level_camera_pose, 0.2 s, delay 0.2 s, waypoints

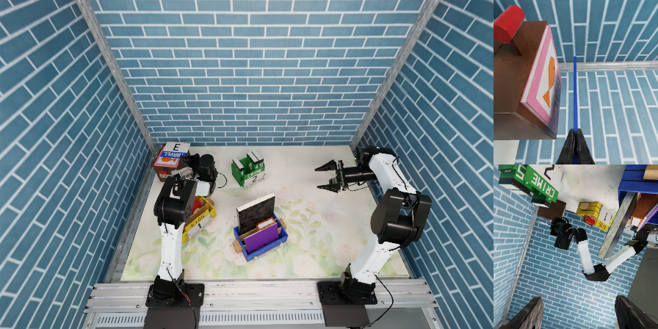R 279 640 474, -93 35 11, 1 34 -94, 64. L -293 726 653, -82 0 57, 0 -100 0, 4. Camera 895, 1 76 65, 100 -1 0
R570660369407535511501534406064 L427681413418500557500400500004

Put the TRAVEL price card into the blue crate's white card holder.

R570660368407535511502534406064 L443673412431502573511401513000
